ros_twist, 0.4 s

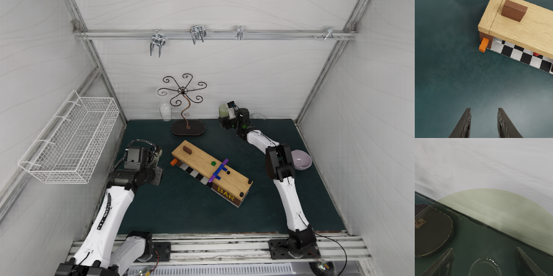R 678 -67 123, 82 47 -34, 49 -87 -2, 71. L 261 262 192, 55 -16 -82, -27 -96 1, 30. Camera -135 66 887, 64 -2 -76, -2 -100 1

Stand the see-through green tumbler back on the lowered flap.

right_twist: {linear: {x: 0.001, y: 0.003, z: 0.121}, angular: {x: -0.01, y: 0.00, z: 0.00}}
right_gripper: {position: 0.065}
left_twist: {linear: {x: 0.000, y: 0.000, z: 0.000}, angular: {x: 0.00, y: 0.00, z: 0.00}}
left_gripper: {position: 0.030}
